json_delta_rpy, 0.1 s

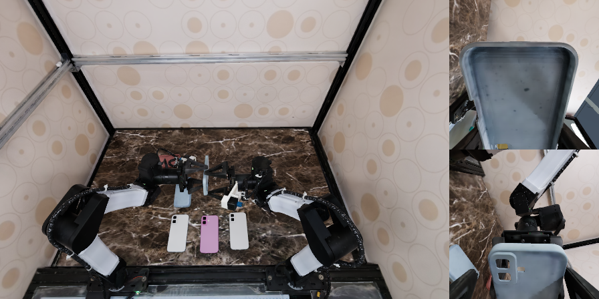R 254 -11 233, -3 100 -3, 29 4 96, 94. L 289 9 229, 1 -100 -1, 27 -1 96, 74. Camera -133 -62 885, 64 0 -77, -1 -100 0

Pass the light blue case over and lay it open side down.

{"right": {"position": {"x": 0.8, "y": 1.2, "z": 0.0}, "rotation": {"roll": -0.1, "pitch": -0.1, "yaw": -0.5}, "grip": 1.00}, "left": {"grip": 0.66}}
